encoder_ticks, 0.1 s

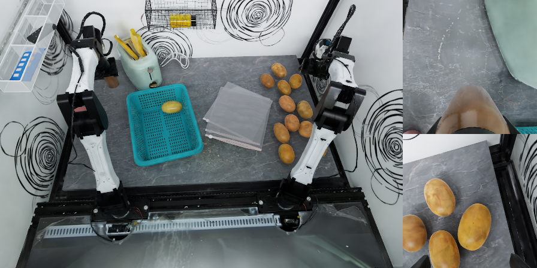R joints -27 128 113 -39 -20 -6, 540 -497 137, 64 6 -76, -15 -97 -20, 77. L joints 6 129 128 -65 -2 -4, 525 372 164, 39 6 -92, 18 -98 1, 47. Camera -198 27 901, 49 -3 -87, -5 -100 1
1742,3506,3330,1600,1821,1976,77,2120,3515,3500,1306,2030,2005,47

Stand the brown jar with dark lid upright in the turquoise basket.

1743,3507,3327,1603,1822,1977,77,2066,3401,3464,1231,2001,1939,17
